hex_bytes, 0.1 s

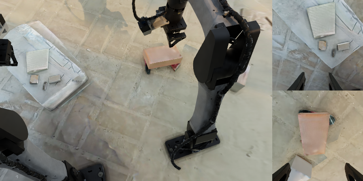R 124 525 443, -2 100 1, -28 -1 96, 93. L -385 472 283, -8 99 15, 100 7 4, 40. Camera 697, 2 92 38, 100 -2 0

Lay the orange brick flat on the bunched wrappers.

8008008008008008000008008008008008008008FD
